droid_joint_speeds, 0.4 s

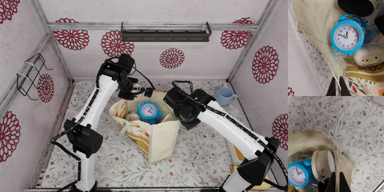R joints 43 96 101 -87 23 102, 277 -134 239, 39 -20 -90, -82 -52 -24, 7. L joints -23 117 132 -82 12 88, 400 97 263, 28 -33 -90, -86 33 -39, 8. Camera -128 62 891, 64 -1 -77, -1 -100 0

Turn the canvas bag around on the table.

[0.06, -0.07, -0.32, 0.21, 0.04, 0.10, 1.00, 0.00, -0.13, -0.47, 0.33, 0.03, 0.04, 1.00]
